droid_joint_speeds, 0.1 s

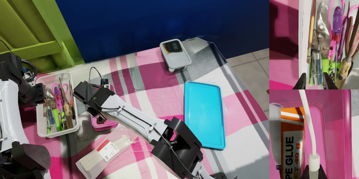R joints 38 128 106 -58 11 48, 393 36 54, 25 -5 -97, -19 -98 0, 14. L joints 6 144 148 -91 -3 2, 482 292 104, 4 6 -100, 8 -100 -5, 28. Camera 151 -6 757, 39 -12 -91, -28 -96 0

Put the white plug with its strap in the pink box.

[0.01, 0.01, 0.03, 0.00, 0.01, 0.00, 1.00, 0.00, 0.00, 0.00, 0.00, 0.00, 0.00, 0.69]
